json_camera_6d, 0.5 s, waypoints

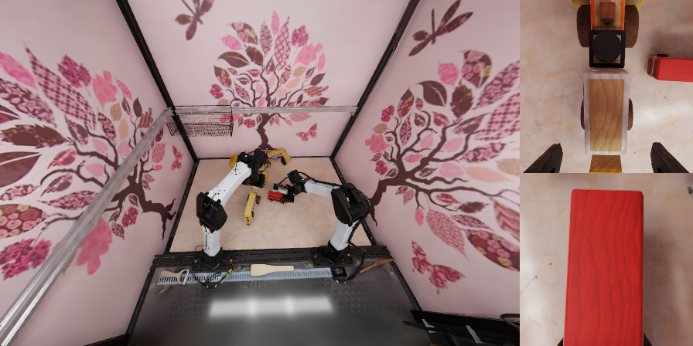R 144 162 948, -47 46 75, 23 -76 61, 36. L -32 66 818, 3 46 89, 98 17 -12, 64. Camera 871, 0 -64 -77
{"right": {"position": [0.144, 0.162, 0.948], "rotation": [-0.851, -0.461, -0.251, 0.229, -0.756, 0.613], "gripper": 0.036}, "left": {"position": [-0.032, 0.066, 0.818], "rotation": [0.208, -0.872, 0.443, 0.978, 0.172, -0.121], "gripper": 0.064}}

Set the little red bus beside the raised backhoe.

{"right": {"position": [0.145, 0.165, 0.944], "rotation": [-0.848, -0.461, -0.259, 0.215, -0.749, 0.627], "gripper": 0.000}, "left": {"position": [-0.032, 0.066, 0.818], "rotation": [0.208, -0.872, 0.443, 0.978, 0.172, -0.121], "gripper": 0.064}}
